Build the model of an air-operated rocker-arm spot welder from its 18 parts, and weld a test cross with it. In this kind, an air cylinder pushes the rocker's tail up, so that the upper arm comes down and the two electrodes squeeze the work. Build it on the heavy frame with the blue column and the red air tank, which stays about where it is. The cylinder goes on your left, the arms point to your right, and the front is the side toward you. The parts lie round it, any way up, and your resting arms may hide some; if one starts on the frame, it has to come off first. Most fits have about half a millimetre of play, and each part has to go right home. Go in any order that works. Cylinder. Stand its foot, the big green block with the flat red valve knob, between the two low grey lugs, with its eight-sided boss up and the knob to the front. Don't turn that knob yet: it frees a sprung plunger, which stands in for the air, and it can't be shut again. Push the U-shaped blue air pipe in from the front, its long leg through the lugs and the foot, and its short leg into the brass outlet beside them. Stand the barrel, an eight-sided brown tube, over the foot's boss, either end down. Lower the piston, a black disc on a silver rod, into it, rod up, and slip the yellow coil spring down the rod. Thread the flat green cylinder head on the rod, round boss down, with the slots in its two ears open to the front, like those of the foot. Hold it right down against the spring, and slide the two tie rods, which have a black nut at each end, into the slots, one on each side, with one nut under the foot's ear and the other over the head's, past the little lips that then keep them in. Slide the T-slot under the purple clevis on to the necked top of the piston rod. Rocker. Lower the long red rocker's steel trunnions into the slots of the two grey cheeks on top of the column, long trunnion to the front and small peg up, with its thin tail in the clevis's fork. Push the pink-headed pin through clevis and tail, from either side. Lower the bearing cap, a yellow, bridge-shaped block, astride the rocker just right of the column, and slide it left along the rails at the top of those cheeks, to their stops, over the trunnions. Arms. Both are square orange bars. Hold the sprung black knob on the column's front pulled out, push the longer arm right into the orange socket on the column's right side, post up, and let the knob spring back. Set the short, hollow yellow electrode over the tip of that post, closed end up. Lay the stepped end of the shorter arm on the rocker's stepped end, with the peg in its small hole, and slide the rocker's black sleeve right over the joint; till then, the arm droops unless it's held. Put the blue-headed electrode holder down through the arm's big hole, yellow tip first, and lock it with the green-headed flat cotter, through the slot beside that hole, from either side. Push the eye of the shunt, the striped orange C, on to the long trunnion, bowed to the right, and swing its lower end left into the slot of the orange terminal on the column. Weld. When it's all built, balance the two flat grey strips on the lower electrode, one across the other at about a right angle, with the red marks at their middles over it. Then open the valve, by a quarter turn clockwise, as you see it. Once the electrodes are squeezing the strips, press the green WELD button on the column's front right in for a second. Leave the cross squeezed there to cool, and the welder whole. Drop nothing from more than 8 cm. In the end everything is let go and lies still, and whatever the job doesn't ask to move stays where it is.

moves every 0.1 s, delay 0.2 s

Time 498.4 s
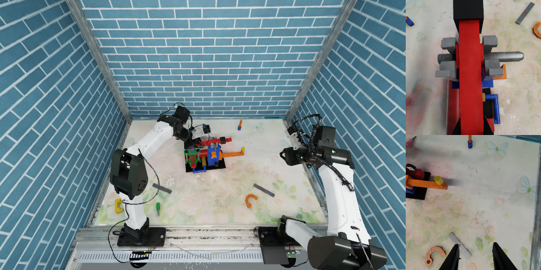C550 R588650353485579560597501524035 L496666376562578511513504401018

L500501500500500500525
L499502500
L499503500
L499503500
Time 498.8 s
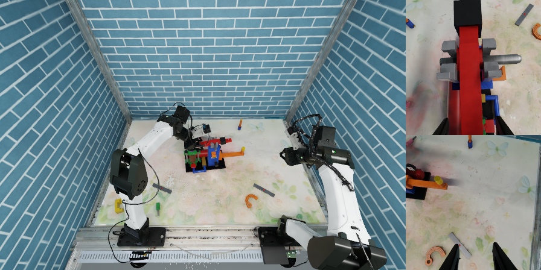C550 R588650353485579560597501524035 L497666376563577511512504401048

L498501500
L496499500
L495497499
L495494498
L490487498
L486479498
L483473498
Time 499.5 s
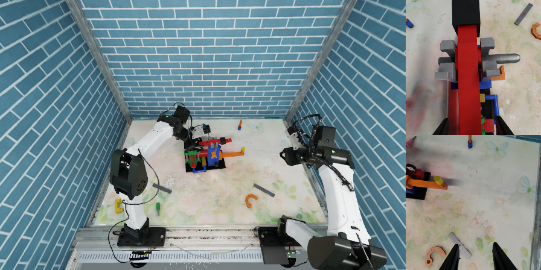C550 R588650353485579560597501524035 L496666376563577510512504401048

L483472496
L488481494
L493491494
L496498494497501501500
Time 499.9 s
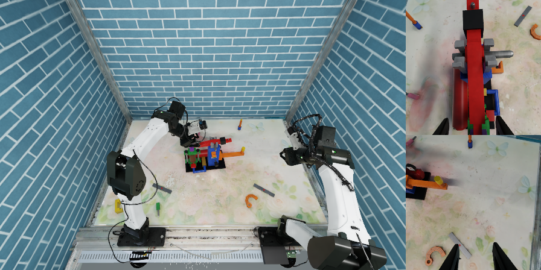C550 R588650353485579560597501524035 L492659376563577512513506401048

L498499496
L498499498
L499498499
hold
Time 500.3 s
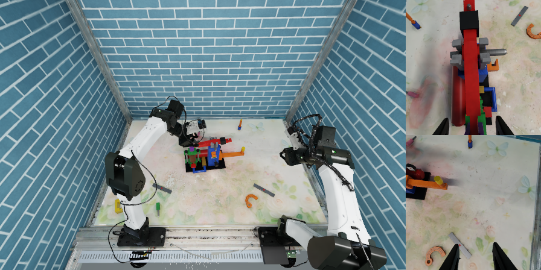C550 R588650353485579560597501524035 L491657375562577511512505401048

hold
L499502500
L499503501
L500503501
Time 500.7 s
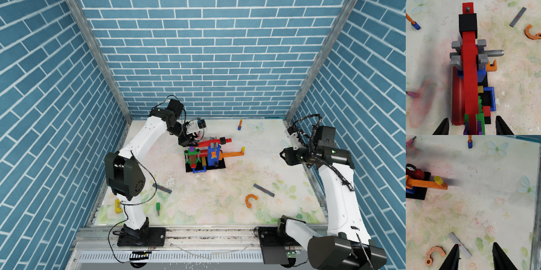C550 R588650353485579560597501524035 L491656375562577510512504401048

L500503501
L501503501
L501502501
L501503501
L500502501
L500502501
L501502501
L500502501
L500502501
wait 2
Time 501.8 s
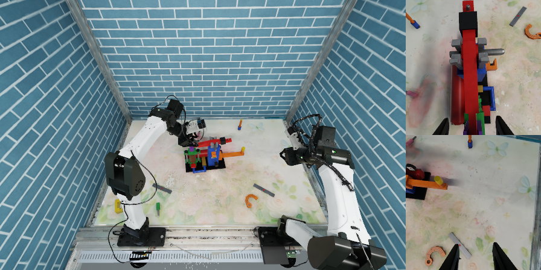C550 R588650353485579560597501524035 L491657375562578510512504401048

hold
L493502499496493503536
L487504498492486505536
L482503497491483506519
L479502495491482507500
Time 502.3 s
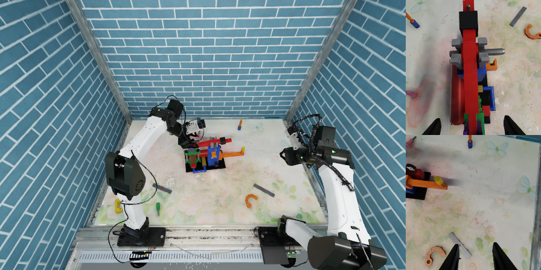C550 R588650353485579560597501524035 L491657375562578510513502401074

L478500493492482507500
L478498491493483507500
L474495489493479508500
L470493488492476509500
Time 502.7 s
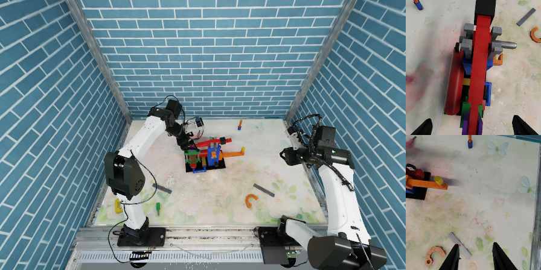C550 R588650353485579560597501524035 L487659375557581512527494404083

L466493487491473509500
L464493486491472509500
L463495485491471509500
L464496484492470509500
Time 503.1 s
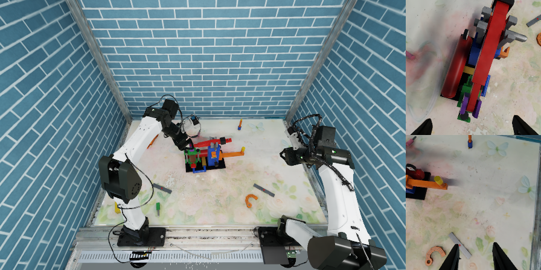C550 R588650353485579560597501524035 L480657373549585517549489414083

L464496484492470508500
L464496484493469508500
L463495484493469508500
L463496483494469508500
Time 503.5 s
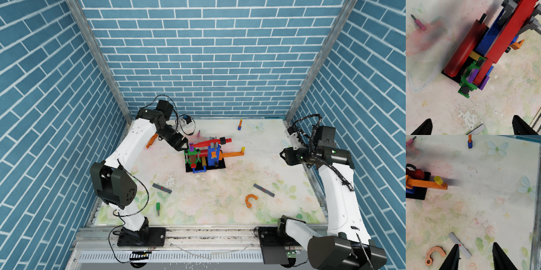C550 R588650353485579560597501524035 L471655370540589521570485430083

L463496482494469508500
L463496481495469508500
L463496481495469508500
L463496481496468508500
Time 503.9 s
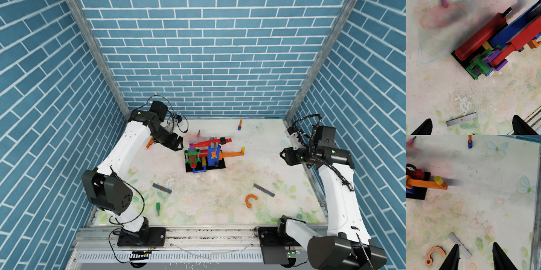C550 R588650353485579560597501524035 L464654367531592525585485449083

L462497480496468508500
L462497479497468507500
L462496478498468507500
L462496478498468507500
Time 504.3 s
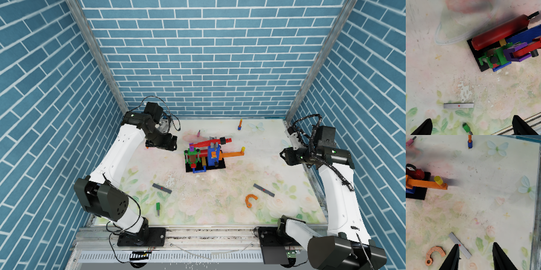C550 R588650353485579560597501524035 L456652363520594528596487475083

L463496478499468507500
L463497477499468508500
L463497476499468508500
L463496476500468508500
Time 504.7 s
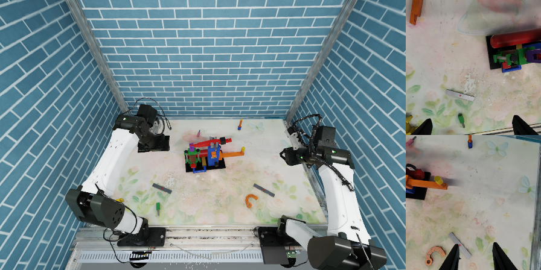C550 R588650353485579560597501524035 L448650358510595530599489502083

L462496475501467507500
L462497474502467508500
L463496476503468507500
L465496478504468507500
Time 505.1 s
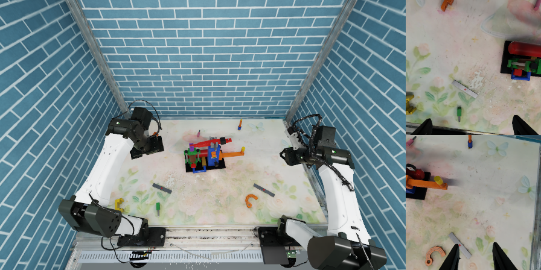C550 R588650353485579560597501524035 L440649353498595532595492530083

L466502484505468506500
L467509488504468506500
L468519491503468505500
L469524494502468505500
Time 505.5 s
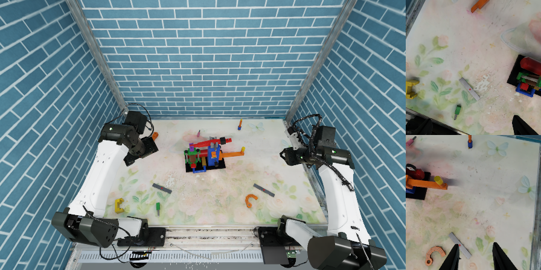C550 R588650353485579560597501524035 L433648348488594533583492554083

L469528492502468506500
L468528491502468506500
L468528488502468507500
L468527486502468507500
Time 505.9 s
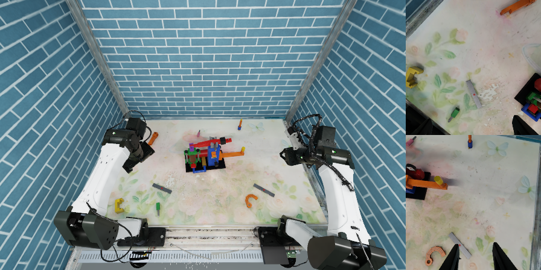C550 R588650353485579560597501524035 L426659346478595524562494578083

L469527483502469508500
L469527481502469509500
L470527478503469510500
L470527477503469511500
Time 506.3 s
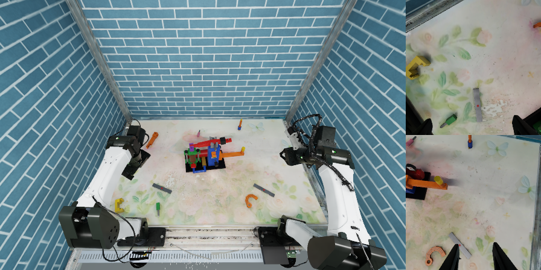C550 R588650353485579560597501524035 L420669342471595515538497593083

L470526474503469511500
L470525473502470512500
L471525470502470513500
L473525468502470513500
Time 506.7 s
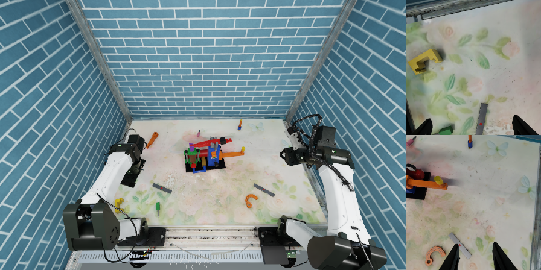C550 R588650353485579560597501524035 L415678337466594507514498599083

L474525467502471514500
L475522469502474514500
L479514475502480513500
L482510477500486511500
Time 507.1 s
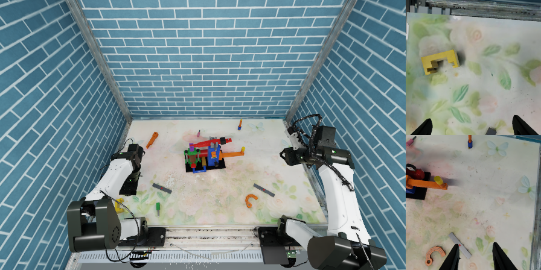C550 R588650353485579560597501524035 L410688329460592497486497599083

L485508478498491509500
L486508476496494508500
L487507477495495508500
L488505479495496508500
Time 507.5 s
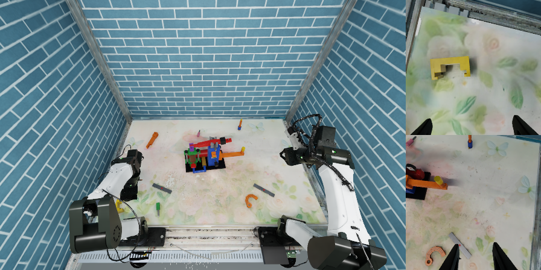C550 R588650353485579560597501524035 L407693325458590493473495596083

L489504480495497507500
L489504479494497507500
L490504479494498507500
L490504479493498507500
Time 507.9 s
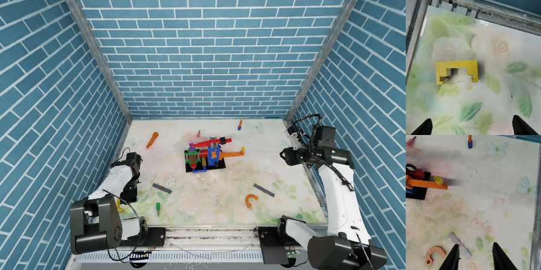C550 R588650353485579560597501524035 L406696323458590491470496595083

L490503480494499507500
L491500482494499507500
L491499483494499507500
L492498485495499507500
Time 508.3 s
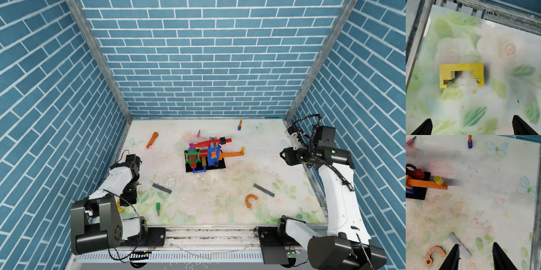C550 R588650353485579560597501524035 L405698321458590489468497595083

L492498485495500507500
L492498484494500507500
L493497486495500506500
L494496490496500505500
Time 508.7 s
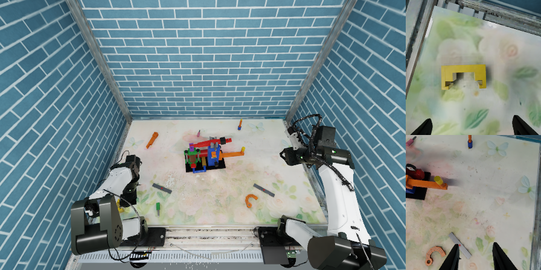C550 R588650353485579560597501524035 L405698320457589488468497595083

L496497493497500503500
L498499495
L500500497
hold
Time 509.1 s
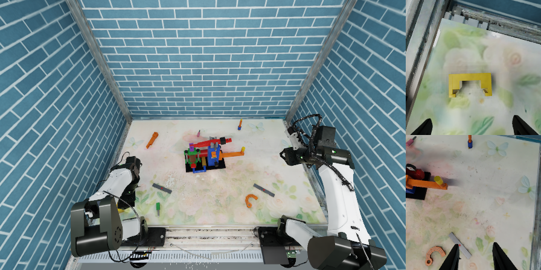C550 R588650353485579560597501524035 L403697318453587485469499595083

hold
hold
hold
L497508500
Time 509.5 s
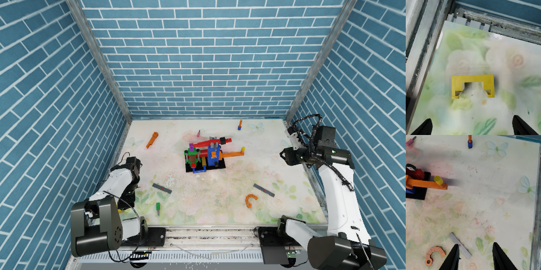C550 R588650353485579560597501524035 L403697317452587484469500595083

L494515499
L490522499
L490523503
L492517507502502500500
L492514509503503500500
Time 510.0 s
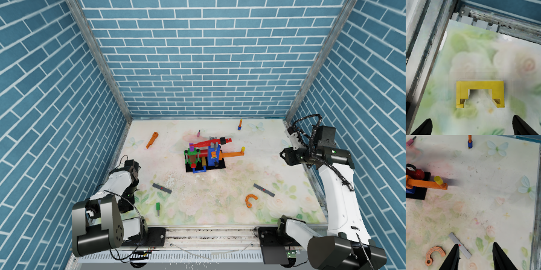C550 R588650353485579560597501524035 L401701314453587482466502594083

L491512509503503500500
L492513506502502500500
L494510506
L495509507502503500500
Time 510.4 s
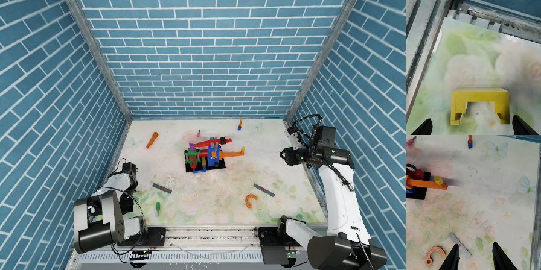C550 R588650353485579560597501524035 L399706314453587482466501594083

L495508506502503500500
L494510505
L496508505
L496507506
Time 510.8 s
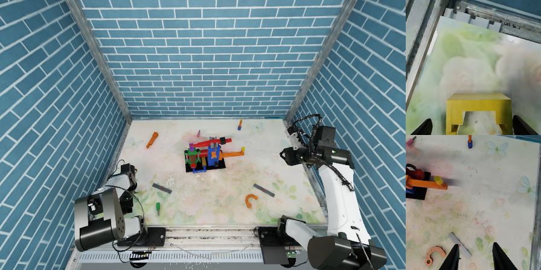C550 R588650353485579560597501524035 L398708314453587483467500594083

L496507506
L496506505
L497505505
L498503506
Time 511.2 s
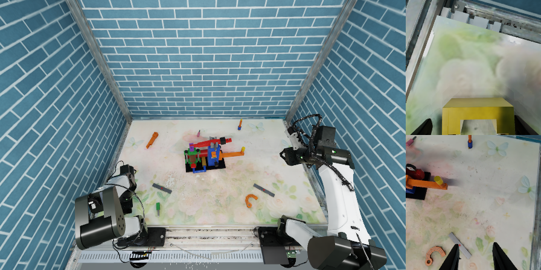C550 R588650353485579560597501524035 L397710314453587484467500594083

L499503505
L499503504
L499503504
L500502503
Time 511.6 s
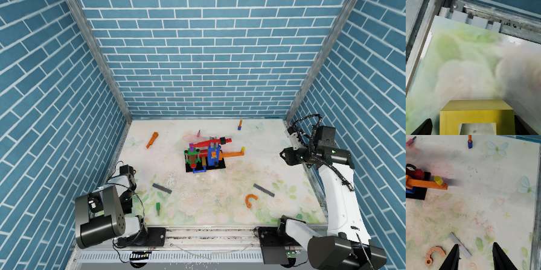C550 R588650353485579560597501524035 L397710314453587484467500595083

L500502503
L500501502
hold
hold
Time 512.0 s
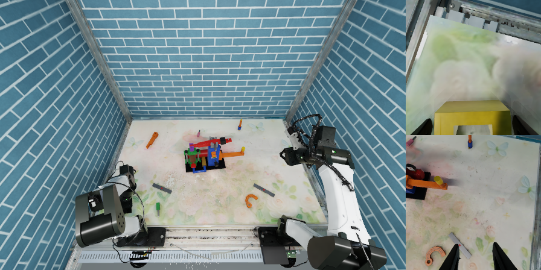C550 R588650353485579560597501524035 L396711315453587485468499595083

L501500500500499500460
L501500500500499500460
L501500500500499500460
L501500500500500500460
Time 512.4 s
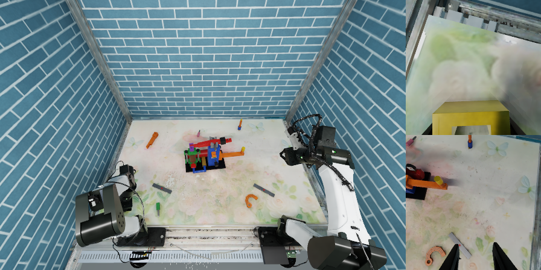C550 R588650353485579560597501524035 L396711315453587485469499595059

L501500500500500500460
L501500500500500500460
hold
hold
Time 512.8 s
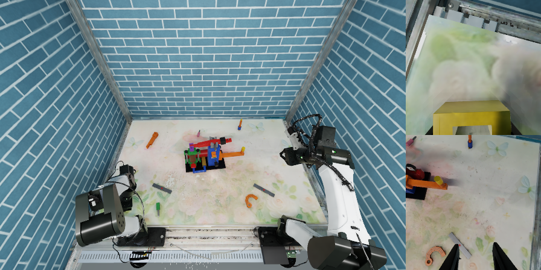C550 R588650353485579560597501524035 L396711315453587485468499595060

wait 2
L501498496498500499490
L503496493496500498490
L503492492496500498490
L503488494497500498490
L503484500499502498490
L502481508502504498490
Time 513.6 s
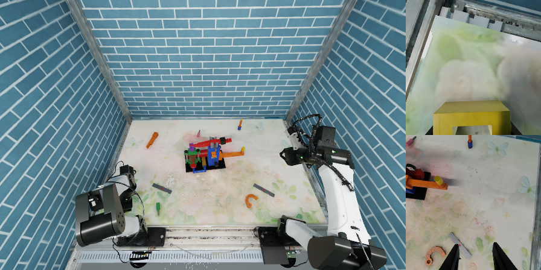C550 R588650353485579560597501524035 L397710313454587482468503595060

L502480523506509498490
L504481536509513498490
L504484539510515498490
L506485543511517498490
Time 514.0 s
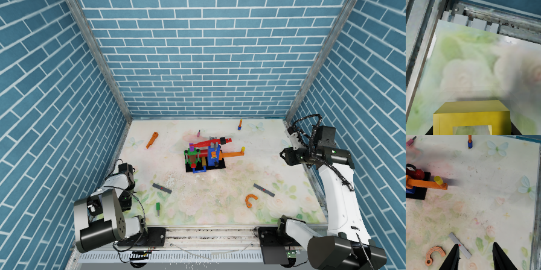C550 R588650353485579560597501524035 L398706315455588485471502596060

L508485547512519498490
L508485547512518498490
L510483550513519499490
L513482551513520499490
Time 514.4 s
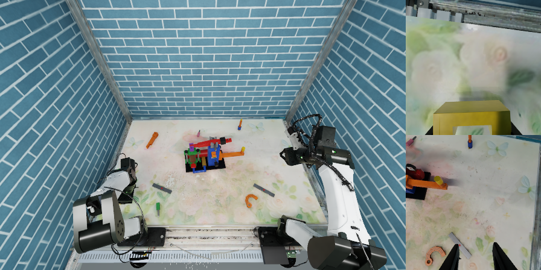C550 R588650353485579560597501524035 L400704325456590497485496599060

L512484545511518499490
L513482547512519499490
L515481548512520499490
L515481544511518499490
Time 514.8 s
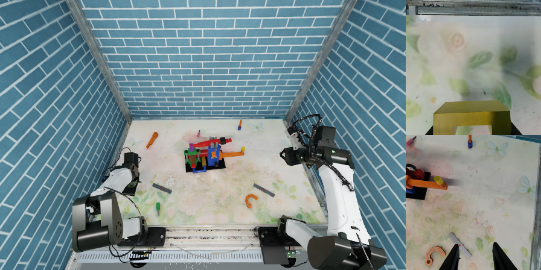C550 R588650353485579560597501524035 L404701335459591512502488599060

L518478546513519500490
L520477548513520500490
L518478543513518500490
L520475546514519500490
